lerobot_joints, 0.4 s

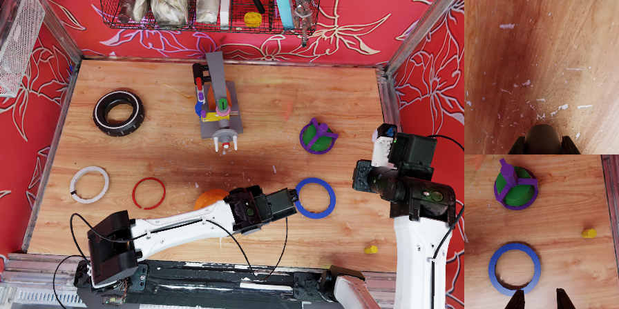R joints -9 66 72 -66 -2 -3, 266 -342 223, 48 -5 -87, -10 -99 -1, 27. L joints -69 115 93 -53 -22 6, 215 -84 92, 44 -8 -90, -86 -33 -39, 28. Camera 24 -38 890, 38 2 -93, 5 -100 -1
{"right_j1.pos": -8.7, "right_j2.pos": 66.4, "right_j3.pos": 71.6, "right_j4.pos": -66.2, "right_j5.pos": -2.5, "right_j6.pos": -3.2, "right_grip.pos": 29, "left_j1.pos": -69.2, "left_j2.pos": 114.7, "left_j3.pos": 92.6, "left_j4.pos": -52.8, "left_j5.pos": -21.8, "left_j6.pos": 6.3, "left_grip.pos": 30}

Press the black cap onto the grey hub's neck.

{"right_j1.pos": -8.7, "right_j2.pos": 66.4, "right_j3.pos": 71.6, "right_j4.pos": -66.2, "right_j5.pos": -2.5, "right_j6.pos": -3.2, "right_grip.pos": 28, "left_j1.pos": -74.3, "left_j2.pos": 106.0, "left_j3.pos": 83.2, "left_j4.pos": -48.8, "left_j5.pos": -43.4, "left_j6.pos": 15.7, "left_grip.pos": 0}
